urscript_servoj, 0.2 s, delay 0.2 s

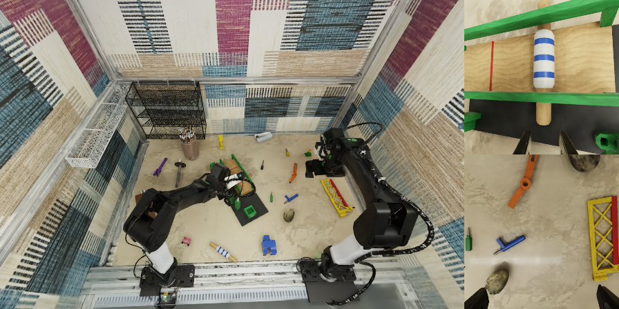R joints -2 91 86 -73 -1 -2, 327 -315 189, 20 0 -98, -1 -100 0, 94. L joints -34 98 54 -8 0 37, 357 72 68, 51 -33 -80, -84 -41 -36, 25. Camera -111 61 889, 62 -2 -78, -3 -100 0
servoj([-0.0302, 1.5822, 1.4998, -1.2676, -0.0106, -0.0303]) # right
rq_move(0) # right
servoj([-0.5864, 1.7150, 0.9511, -0.1415, 0.0016, 0.6412]) # left
rq_move(186) # left

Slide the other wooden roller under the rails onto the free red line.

servoj([-0.5731, 1.6658, 0.9927, -0.3348, 0.0464, 0.7410]) # left
rq_move(168) # left
